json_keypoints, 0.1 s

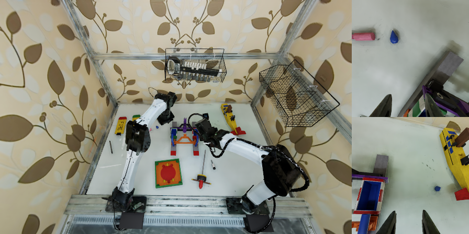R 369 -136 148, 74 -14 -66, 0 -98 21, 31. L 451 132 114, 13 11 -99, 51 -86 -3, 40. Camera -124 31 871, 64 3 -77, 2 -100 -2
{"right": {"points": [280.5, -118.5, 227.2, 368.8, -111.1, 142.4, 368.9, -160.5, 153.2]}, "left": {"points": [435.8, 118.7, 232.2, 466.7, 106.6, 113.1, 436.1, 157.9, 114.9]}}

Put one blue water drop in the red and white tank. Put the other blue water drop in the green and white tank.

{"right": {"points": [306.3, -141.4, 243.6, 379.0, -128.8, 145.5, 383.4, -179.0, 155.8]}, "left": {"points": [463.8, 150.0, 214.2, 500.5, 139.5, 96.5, 463.1, 186.2, 95.9]}}
